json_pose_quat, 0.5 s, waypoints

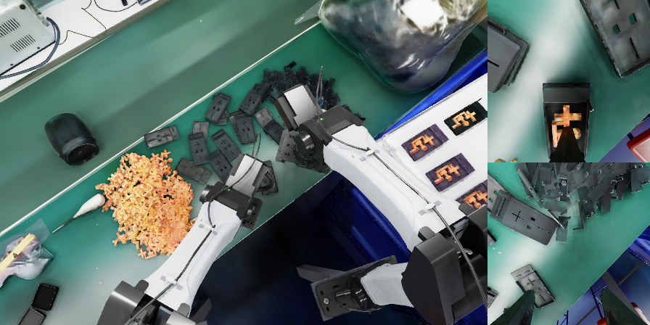R 317 -193 88, 13 -10 -99, -56 -83 1, 67. L 255 -21 20, 9 -9 -99, -61 -79 1, 1. Camera 152 -2 779, 27 -8 -96, -31 -95 0
{"right": {"position": [0.317, -0.193, 0.088], "rotation": [0.027, 0.954, -0.289, 0.079], "gripper": 0.067}, "left": {"position": [0.255, -0.021, 0.020], "rotation": [0.026, 0.944, -0.323, 0.056], "gripper": 0.001}}

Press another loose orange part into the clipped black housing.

{"right": {"position": [0.318, -0.194, 0.088], "rotation": [0.029, 0.954, -0.288, 0.082], "gripper": 0.068}, "left": {"position": [0.253, -0.018, 0.050], "rotation": [0.025, 0.945, -0.323, 0.051]}}
